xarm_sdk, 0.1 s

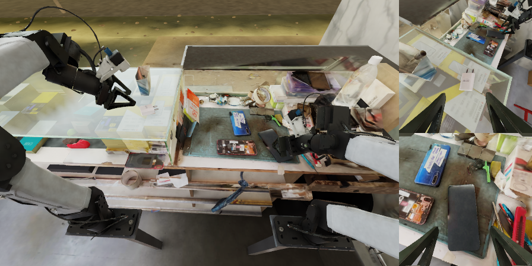R 279 -299 59, 59 18 -79, 28 -96 0, 91. L 317 252 234, 33 -67 -67, -86 -50 7, 70. Camera -90 -1 549, 64 5 -77, 5 -100 -2
right.set_servo_cartesian([278.5, -299.3, 58.9, -179.7, -38.3, 16.4])
right.set_gripper_position(840)
left.set_servo_cartesian([316.9, 252.0, 234.3, 174.1, -47.8, -55.5])
left.set_gripper_position(646)

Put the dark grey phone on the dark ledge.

right.set_servo_cartesian([282.3, -291.8, 68.3, -180.1, -41.8, 19.7])
right.set_gripper_position(849)
left.set_servo_cartesian([319.1, 239.7, 235.3, 177.2, -54.0, -63.9])
left.set_gripper_position(641)
